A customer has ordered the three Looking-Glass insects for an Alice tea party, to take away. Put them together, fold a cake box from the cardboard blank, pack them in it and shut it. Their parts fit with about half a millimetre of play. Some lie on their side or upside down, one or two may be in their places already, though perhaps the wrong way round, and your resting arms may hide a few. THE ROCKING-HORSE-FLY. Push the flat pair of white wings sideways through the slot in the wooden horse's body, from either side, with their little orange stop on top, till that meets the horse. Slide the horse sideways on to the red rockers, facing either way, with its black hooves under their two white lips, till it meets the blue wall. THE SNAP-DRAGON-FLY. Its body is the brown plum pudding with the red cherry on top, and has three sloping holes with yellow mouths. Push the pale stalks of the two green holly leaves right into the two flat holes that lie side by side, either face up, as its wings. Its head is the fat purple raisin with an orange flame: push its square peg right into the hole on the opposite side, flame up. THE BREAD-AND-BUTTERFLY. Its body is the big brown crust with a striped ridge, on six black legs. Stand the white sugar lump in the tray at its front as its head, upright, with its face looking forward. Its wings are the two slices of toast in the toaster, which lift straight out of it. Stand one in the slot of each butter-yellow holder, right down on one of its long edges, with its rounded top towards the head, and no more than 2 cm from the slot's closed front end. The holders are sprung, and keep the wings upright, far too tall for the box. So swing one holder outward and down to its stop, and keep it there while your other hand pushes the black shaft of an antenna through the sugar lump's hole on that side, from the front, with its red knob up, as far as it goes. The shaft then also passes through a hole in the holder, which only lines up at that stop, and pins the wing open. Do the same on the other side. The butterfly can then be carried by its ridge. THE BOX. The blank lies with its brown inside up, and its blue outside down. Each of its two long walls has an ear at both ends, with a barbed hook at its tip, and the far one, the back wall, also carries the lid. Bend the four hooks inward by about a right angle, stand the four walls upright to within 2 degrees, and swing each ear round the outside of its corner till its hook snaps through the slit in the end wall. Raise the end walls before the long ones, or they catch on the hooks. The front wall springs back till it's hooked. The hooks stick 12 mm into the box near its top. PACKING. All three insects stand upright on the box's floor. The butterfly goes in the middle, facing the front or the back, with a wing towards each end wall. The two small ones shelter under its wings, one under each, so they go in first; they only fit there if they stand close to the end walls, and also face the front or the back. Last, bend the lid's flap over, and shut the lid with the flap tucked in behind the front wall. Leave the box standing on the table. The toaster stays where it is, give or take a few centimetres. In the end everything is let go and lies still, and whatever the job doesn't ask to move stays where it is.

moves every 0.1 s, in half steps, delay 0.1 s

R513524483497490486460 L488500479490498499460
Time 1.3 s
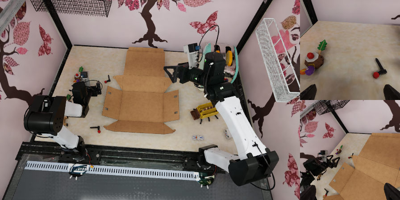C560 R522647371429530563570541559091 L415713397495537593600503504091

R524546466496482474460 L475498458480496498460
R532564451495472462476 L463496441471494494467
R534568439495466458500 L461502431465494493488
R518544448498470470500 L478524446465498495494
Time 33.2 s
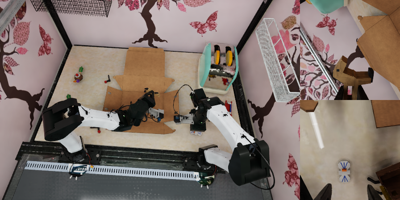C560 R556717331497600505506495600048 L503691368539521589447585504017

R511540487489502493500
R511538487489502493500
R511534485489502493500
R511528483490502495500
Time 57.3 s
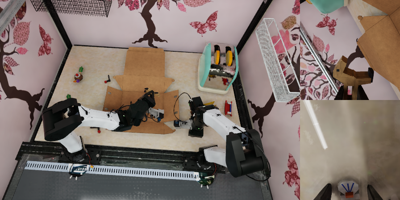C560 R559732329500600501516499599048 L503691368539521589447585504017

R500508498
R500508498
R500508498
R500508498
R500508498
R500508498
R500508498
R500508498
R500508498
R500508498
R500508498
R500508498498500500495
R500508498498500500495
R500508500498500500492
R500508502500500498492
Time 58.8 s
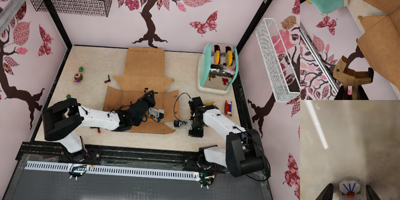C560 R559732328500600500516500599043 L503691368539521589447585504017

R500508502500500498492
R502508502500500498492
R502508502500500498492
R502508502500500498492
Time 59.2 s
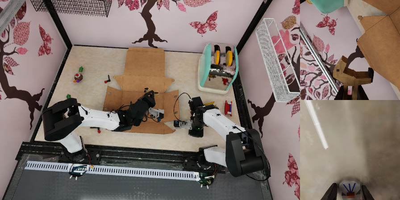C560 R559732328500600500516500599032 L503691368539521589447585504017

R502508502500500498492
R502508502500500498492
R502508502500500498492
R502508502500500498495
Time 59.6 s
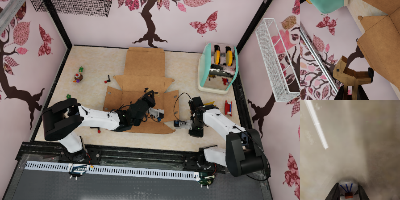C560 R559732328500600500516500599025 L503691368539521589447585504017

R502508502500500498495
R502508502500500498506
R502508502
R502508502
R502508502
R502508502
R502508502
R502508502
R502508502
R502508502
R502508502
R502508502
R502508502
R502508502
R502484502
R502462500
R500438502
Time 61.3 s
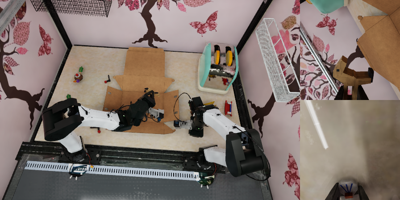C560 R559732328500600500516500599025 L503691368539521589447585504017

R498420504
R500416498
R501420488
R503446484494500498500
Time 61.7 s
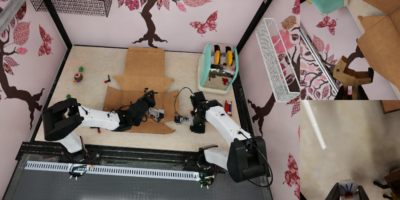C560 R559722331500600504516496599025 L503691368539521589447585504017

R503468484494500500500
R503486484494500500500
R499488490
R498488496
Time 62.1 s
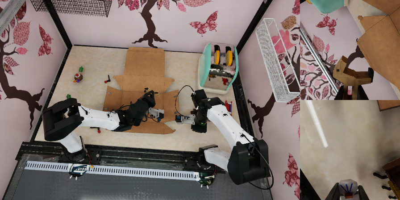C560 R559718329500600501516499599025 L503691368539521589447585504017

R498488498
R498488500
R496488500
R496488500
R496488500
R498488500
R498488500
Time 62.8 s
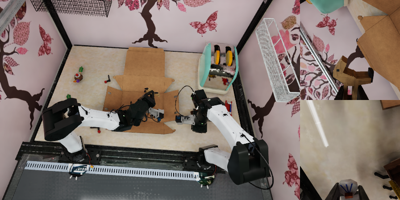C560 R559718329501600501516499599025 L503691368539521589447585504017

R496488500
R496488502
R496488502
R496488504
R484446523502516506500
R471404544503530512500
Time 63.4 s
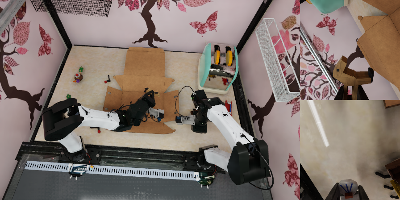C560 R559717328501600500516500599025 L503691368539521589447585504017

R459384561503544516500
R454394556498552520500
R453418542488556521500
R451428540486556521500
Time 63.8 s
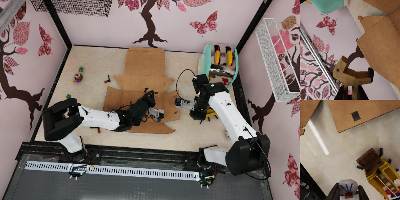C560 R554700341495600507534496594025 L503691368539521589447585504017

R447436544486556523500
R445440548488556523500
R444448550488558525500
R442452553486558525500
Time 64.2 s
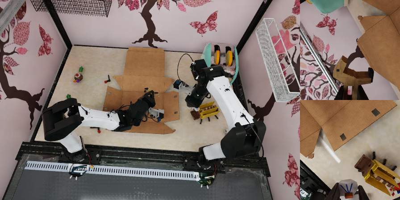C560 R548690350487599506558503582025 L503691368539521589447585504017

R442456553486558525500
R440460555484556525500
R440466555484556525500
R438470555482556525500
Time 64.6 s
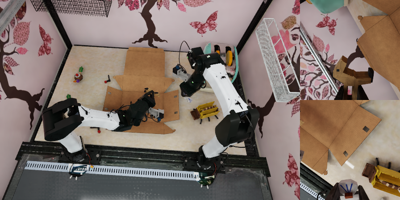C560 R541683360479598506576513563025 L503691368539521589447585504017

R438476555482556525500
R438478555480554526500
R438484555478554526500
R438488557478554526500
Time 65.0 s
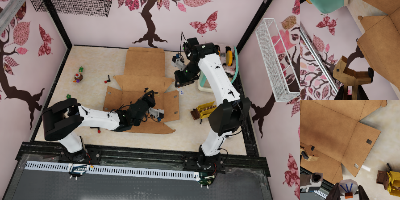C560 R533680370471595506588525540025 L503691368539521589447585504017

R436496555476554526500
R436500553476552526500
R436508555476552528500
R436512557476550528500
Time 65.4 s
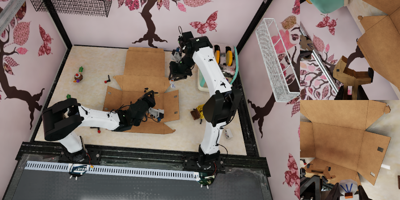C560 R526680379463593505592536514025 L503691368539521589447585504017

R434522559476550528500
R431530563476550528500
R434540557478544526500
R442542551482538521500
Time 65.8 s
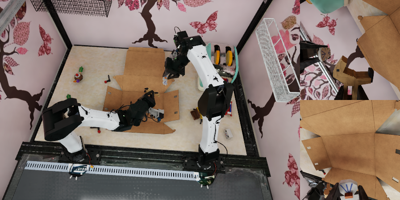C560 R519686387455589502588545485025 L503691368539521589447585504017

R449538542487530519500
R456534533489524517500
R466528525493516513500
R469518510495510510500
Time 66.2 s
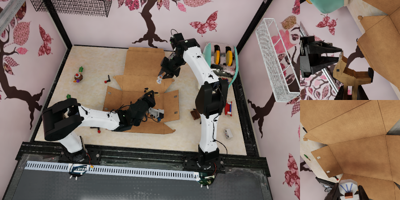C560 R514691392450586504582549469025 L503691368539521589447585504017

R472510498499506508500
R473504488498502506500
R475492486
R477476488506500506500
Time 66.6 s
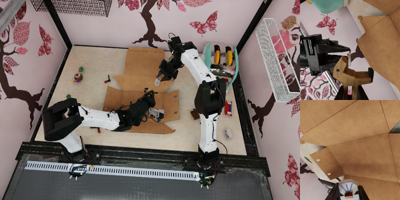C560 R512696391449586501580548464025 L503691368539521589447585504017

R479470488509500507500
R479470486509500507500
R483472491508500505500
R484476497506500506500
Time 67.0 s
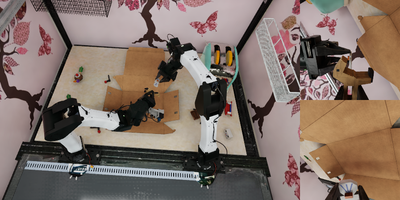C560 R511695388449586501580548464025 L503691368539521589447585504017

R486478501506500506500
R488480503506500506500
R488480503506500506500
R486480503506500506500
R488480503506500506500
R488480503506500506500
R488480503506500506500
R488480503506500506500
R488480503506500506500
R488480501506500506500
R490482501506500504500
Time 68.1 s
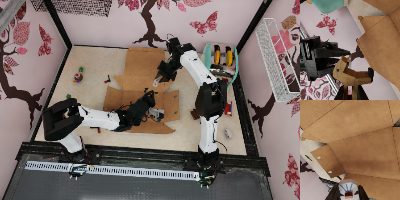C560 R510694388448585502579549465025 L503691368539521589447585504017

R494488500
R496496500
R498500500
hold
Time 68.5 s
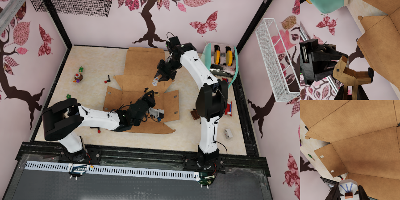C560 R509692388447585504579551466025 L503691368539521589447585504017

R496500494
R493500488
R493500483500498500500
R493500483
R493498484
R495500488500498498500
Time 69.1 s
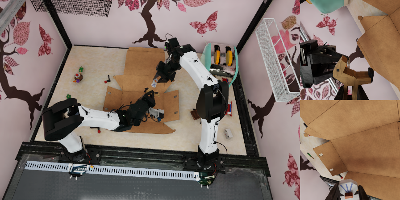C560 R508692386447585503579551466025 L503691368539521589447585504017

R498500494
hold
hold
hold
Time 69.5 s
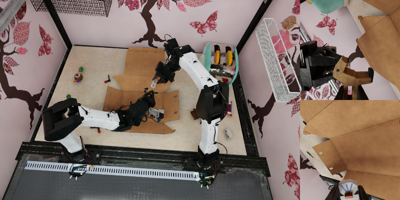C560 R507692385447585503579551467025 L503691368539521589447585504017

R502500494
R499500488
R497498482
R496498480
R499500488
R502502496
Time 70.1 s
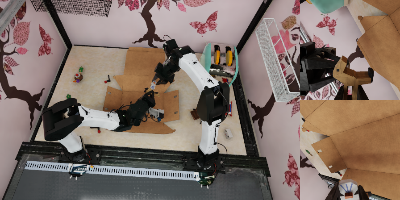C560 R506691382447585502580551467025 L503691368539521589447585504017

R502504502
R502506502
R502506502
R502504502
R502504504
R502504504
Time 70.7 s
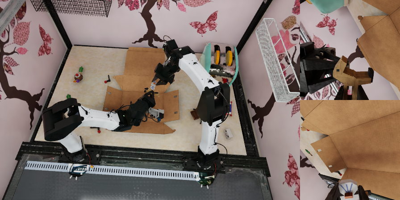C560 R506691381447585502580551467025 L503691368539521589447585504017

R502504504
R502502502
R502504502
R502504502
R502502504
R502504500
R502506498
R504508496
R502508494
R502504498
hold
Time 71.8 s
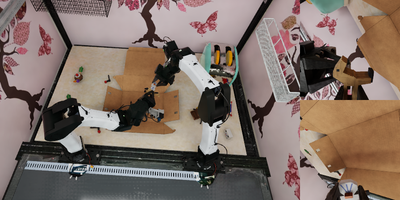C560 R506692380447585502580550467025 L503691368539521589447585504017

hold
hold
hold
hold
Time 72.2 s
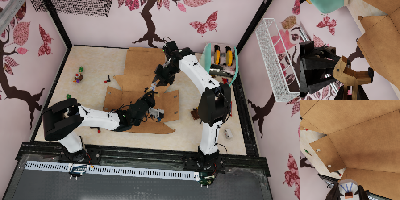C560 R506692380447585502580550467025 L503691368539521589447585504017

hold
hold
hold
hold
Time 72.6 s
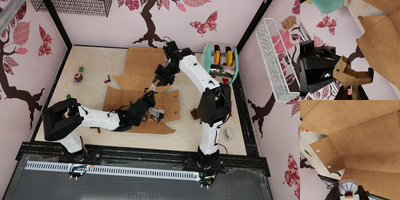C560 R506692381448585503580550467025 L503691368539521589447585504017

R497500492500498500508
R497500486
R495498482
R497496488
R498498494
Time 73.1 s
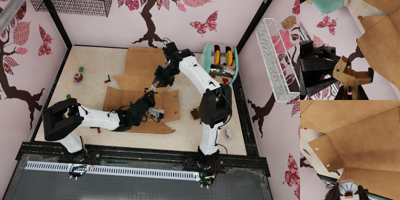C560 R506692379448585503580550467025 L503691368539521589447585504017

hold
hold
hold
hold
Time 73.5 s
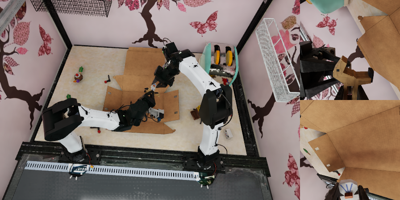C560 R506692378448585503580550468025 L503691368540521589447585504017

R497500490
R495498480
R495498482
R495498480
R497500484
